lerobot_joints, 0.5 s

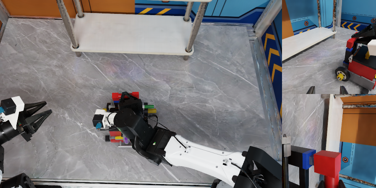R joints 61 85 48 9 39 -69, 292 1 170, 88 29 -38, 37 9 92, 18. L joints 26 41 21 -6 75 26, 231 235 206, 63 -77 -11, -78 -63 -1, 31. Camera -43 -40 890, 43 -1 -90, 2 -100 2
{"right_j1.pos": 60.8, "right_j2.pos": 85.2, "right_j3.pos": 47.7, "right_j4.pos": 9.0, "right_j5.pos": 38.5, "right_j6.pos": -68.7, "right_grip.pos": 18, "left_j1.pos": 26.3, "left_j2.pos": 41.1, "left_j3.pos": 20.9, "left_j4.pos": -5.8, "left_j5.pos": 75.3, "left_j6.pos": 25.9, "left_grip.pos": 32}

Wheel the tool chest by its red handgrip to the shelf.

{"right_j1.pos": 61.1, "right_j2.pos": 82.0, "right_j3.pos": 47.9, "right_j4.pos": 18.3, "right_j5.pos": 42.8, "right_j6.pos": -75.0, "right_grip.pos": 17, "left_j1.pos": 26.3, "left_j2.pos": 41.1, "left_j3.pos": 20.9, "left_j4.pos": -5.8, "left_j5.pos": 75.3, "left_j6.pos": 25.9, "left_grip.pos": 33}
